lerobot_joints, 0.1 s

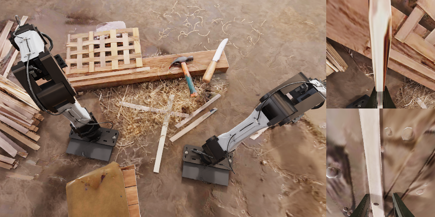R joints -51 119 82 -52 0 -10, 241 -532 15, 0 0 -100, -66 -76 0, 35. L joints 45 85 65 -68 0 -5, 180 420 123, 2 2 -100, 77 -64 0, 9. Camera -203 -81 872, 41 7 -91, 20 -98 2
{"right_j1.pos": -50.9, "right_j2.pos": 119.3, "right_j3.pos": 81.5, "right_j4.pos": -52.4, "right_j5.pos": -0.2, "right_j6.pos": -9.5, "right_grip.pos": 38, "left_j1.pos": 44.8, "left_j2.pos": 84.5, "left_j3.pos": 64.8, "left_j4.pos": -68.4, "left_j5.pos": -0.2, "left_j6.pos": -5.3, "left_grip.pos": 10}

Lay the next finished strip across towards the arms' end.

{"right_j1.pos": -50.2, "right_j2.pos": 119.5, "right_j3.pos": 80.0, "right_j4.pos": -51.6, "right_j5.pos": 0.0, "right_j6.pos": -9.6, "right_grip.pos": 39, "left_j1.pos": 35.7, "left_j2.pos": 80.3, "left_j3.pos": 61.0, "left_j4.pos": -69.5, "left_j5.pos": -0.3, "left_j6.pos": -10.4, "left_grip.pos": 0}
